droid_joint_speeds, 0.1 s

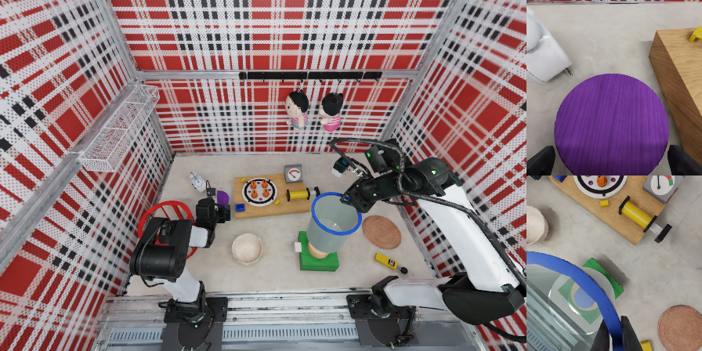R joints 26 73 95 -83 -8 -16, 231 -169 305, 37 33 -87, 68 -73 1, 11. L joints -6 91 23 37 -4 -2, 381 279 49, 86 -1 -52, -1 -100 0, 93. Camera -140 91 837, 66 -2 -75, -2 -100 1

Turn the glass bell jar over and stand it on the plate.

[0.03, 0.01, -0.01, -0.01, 0.01, 0.02, 1.00, 0.00, 0.00, 0.00, 0.00, 0.00, 0.00, 0.00]
